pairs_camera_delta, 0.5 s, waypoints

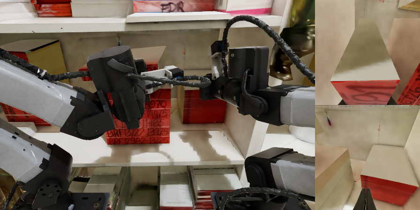R 143 -73 556, -24 -29 93, 97 -13 21, 3. L -57 -93 480, -3 -53 85, 12 84 53, 34. Camera 424, -1 -87 -49

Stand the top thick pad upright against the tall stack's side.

R: position x=+0 y=+0 z=+0 grip=+1 | L: position x=-122 y=-61 z=+18 rotation rx=+10.3 ry=+20.2 rz=-27.8 grip=-34
